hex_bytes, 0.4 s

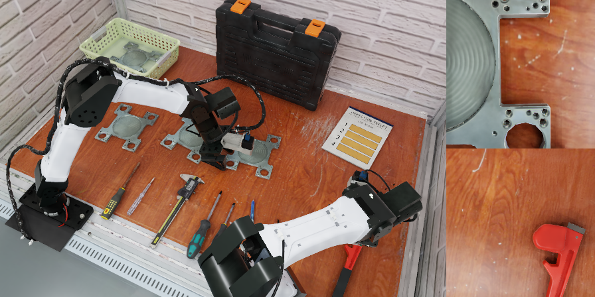R 273 760 351, 10 91 41, 97 0 -25, 55. L 8 867 612, 36 92 -12, -31 0 -95, 65. Camera 882, 0 80 60, 100 0 0

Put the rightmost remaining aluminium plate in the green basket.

80080080080080080063A8078027FF7F2806810BB8
